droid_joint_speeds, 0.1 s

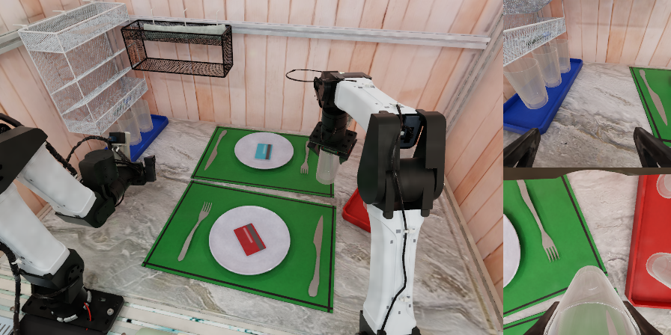R joints 15 121 112 -67 11 35, 459 -207 134, 28 -12 -95, -36 -93 1, 60. L joints -1 90 13 64 -10 -3, 367 329 109, 96 16 -21, 17 -99 1, 92. Camera -173 -117 627, 73 15 -67, 20 -98 0

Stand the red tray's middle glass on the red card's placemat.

[0.47, -0.53, -0.66, -0.03, 0.15, 0.49, 0.40, 0.00, 0.00, 0.00, 0.00, 0.00, 0.00, 0.00]
